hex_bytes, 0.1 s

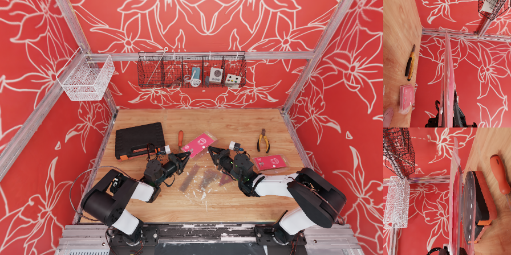R 85 711 456, -64 11 76, 7 99 -9, 11. L -22 719 433, 75 1 66, -5 -100 7, 9. Camera 875, -1 77 64, 100 1 0

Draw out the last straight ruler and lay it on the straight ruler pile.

800800800800800800FD87F97FA7FF8077F1807F1F
